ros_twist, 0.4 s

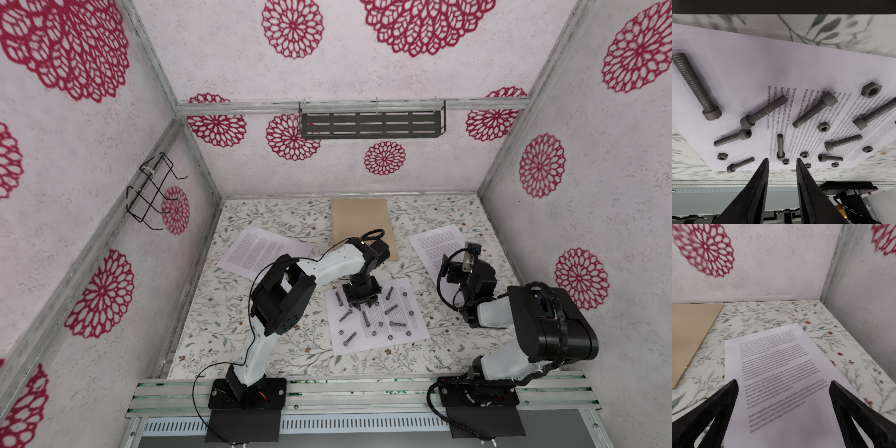R 369 -341 87, 94 -13 -33, -13 -99 1, 94. L 227 -18 47, -21 -13 -97, 28 -96 7, 29. Camera -125 61 880, 63 0 -77, -1 -100 -1

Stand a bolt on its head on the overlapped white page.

right_twist: {linear: {x: 0.000, y: 0.000, z: 0.000}, angular: {x: 0.00, y: 0.00, z: 0.00}}
right_gripper: {position: 0.094}
left_twist: {linear: {x: -0.003, y: -0.004, z: -0.005}, angular: {x: 0.00, y: 0.01, z: 0.00}}
left_gripper: {position: 0.028}
